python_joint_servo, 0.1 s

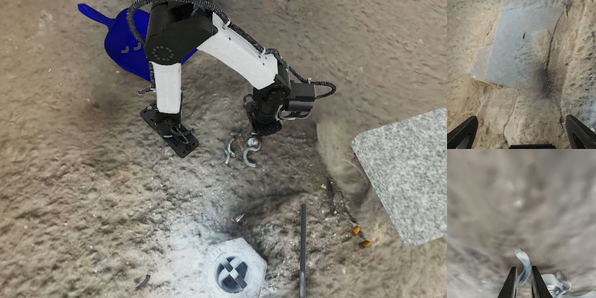R joints 135 98 54 -47 0 -21, -189 -213 17, 2 -3 -100, 41 91 -2, 15. L joints 12 78 98 -83 7 12, 280 439 309, 46 -2 -89, -2 -100 1, 94. Camera 151 -13 772, -27 -28 -92, -72 69 0
right.servo_j([2.361, 1.710, 0.935, -0.828, -0.004, -0.364])
right.gripper.move(0.015)
left.servo_j([0.212, 1.359, 1.705, -1.457, 0.118, 0.202])
left.gripper.move(0.094)

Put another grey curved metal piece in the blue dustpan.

right.servo_j([2.261, 1.545, 0.949, -0.996, 0.003, -0.385])
right.gripper.move(0.000)
